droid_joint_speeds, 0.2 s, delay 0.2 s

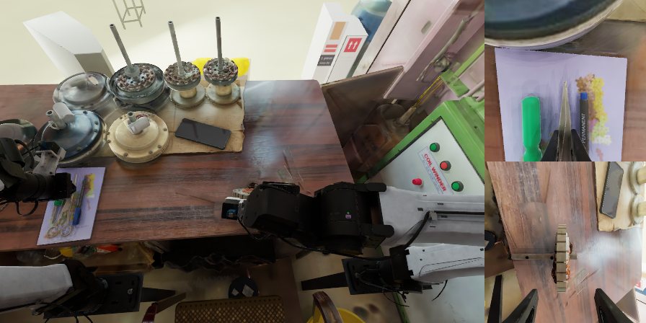R joints 78 87 70 -49 29 -16, 155 -42 159, 54 24 -80, 84 -13 53, 58. L joints 29 83 42 -31 9 24, 264 482 34, 34 1 -94, 5 -100 1, 13. Camera -26 36 652, 50 -6 -86, -6 -100 4

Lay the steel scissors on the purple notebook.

[0.00, 0.00, 0.00, 0.00, 0.01, 0.00, 0.39, 0.00, 0.00, 0.00, 0.00, 0.00, 0.00, 1.00]
